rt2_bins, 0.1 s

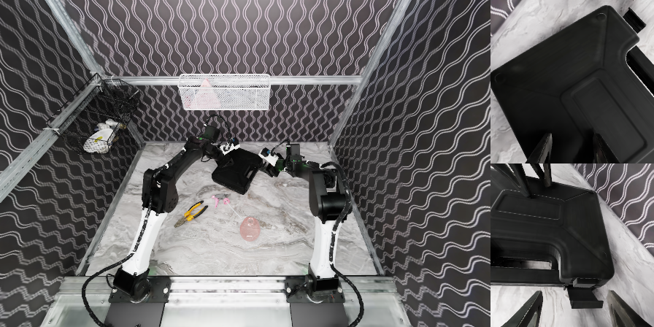R 525 -158 73, 49 68 -54, 87 -45 21, 63. L 544 17 80, 29 -53 -80, -88 -48 0, 41. Camera -56 -62 799, 63 0 -78, 0 -100 0

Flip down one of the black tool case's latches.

0 125 130 125 117 127 126 64 128 128 128 128 128 128 140
